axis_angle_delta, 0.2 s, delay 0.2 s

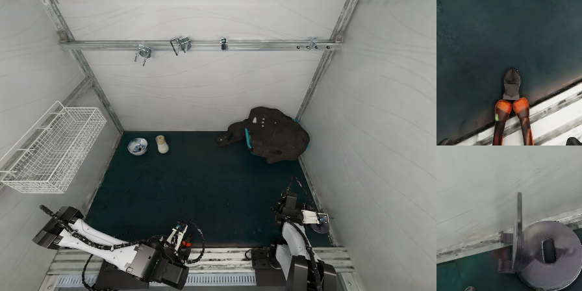R 158 -475 77, 20 -87 -44, -89 3 -45, 41. L 37 92 96, 52 -24 -82, -43 -90 -1, 83. Camera -129 -54 883, 65 -1 -76, -1 -100 0

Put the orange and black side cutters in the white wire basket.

right position: -1.1 -0.1 -0.6; rotation: 0.07 0.87 -0.49 2.4
left position: 0.0 0.0 0.0; rotation: -0.44 0.05 -0.90 0.1; gripper: 8.4
